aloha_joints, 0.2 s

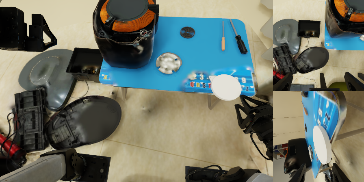R joints -50 92 11 33 -62 46, 262 -309 38, 88 33 -36, -34 -11 -93, 49. L joints 14 76 97 -84 7 11, 270 275 309, 47 0 -88, 1 -100 0, 95. Camera 62 3 560, 38 10 -92, 10 -99 -6
[0.243, 1.322, 1.689, -1.465, 0.115, 0.199, 1.00, -0.870, 1.604, 0.188, 0.572, -1.074, 0.804, 0.52]

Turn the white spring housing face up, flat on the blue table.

[0.243, 1.322, 1.689, -1.465, 0.115, 0.199, 1.00, -0.870, 1.604, 0.188, 0.572, -1.074, 0.808, 0.52]
